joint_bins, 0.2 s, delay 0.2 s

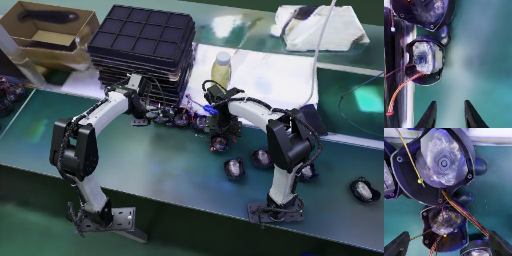R joints 30 107 79 -60 2 43, 306 -142 79, 5 -2 -100, -22 -98 1, 94. L joints -20 106 80 -49 4 74, 374 162 102, 23 -16 -96, -97 7 -24, 34. Camera -153 -4 925, 50 -2 -86, -4 -100 -1

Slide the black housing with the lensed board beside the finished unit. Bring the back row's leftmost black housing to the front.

128 128 128 128 128 128 255 127 133 131 128 128 134 78
